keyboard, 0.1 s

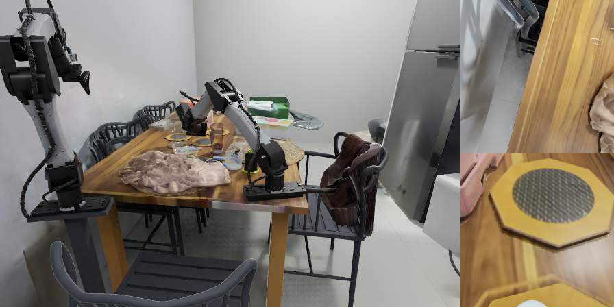R -145 402 1303, 27 45 85, 96 -6 -27, 16. L -548 137 927, -5 89 46, 99 -2 15, 93. Camera 451, 0 37 93, 100 0 0

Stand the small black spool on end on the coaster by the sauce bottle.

R> f3 x3
